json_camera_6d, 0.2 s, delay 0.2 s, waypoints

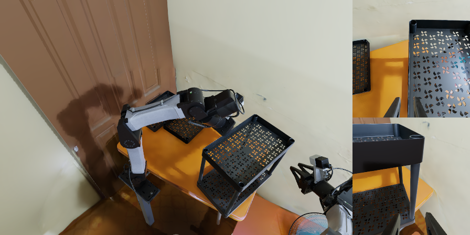R 476 197 766, -30 -47 83, 95 -25 20, 36. L 197 29 749, 57 20 80, 59 57 -57, 20. Camera 908, 0 -70 -72
{"right": {"position": [0.476, 0.197, 0.766], "rotation": [-0.110, -0.845, -0.524, 0.947, -0.249, 0.204], "gripper": 0.036}, "left": {"position": [0.197, 0.029, 0.749], "rotation": [0.572, -0.794, -0.208, 0.589, 0.573, -0.569], "gripper": 0.020}}

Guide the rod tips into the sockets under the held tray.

{"right": {"position": [0.477, 0.197, 0.767], "rotation": [-0.101, -0.851, -0.516, 0.945, -0.244, 0.216], "gripper": 0.037}, "left": {"position": [0.198, 0.024, 0.749], "rotation": [0.558, -0.801, -0.218, 0.600, 0.571, -0.561], "gripper": 0.020}}
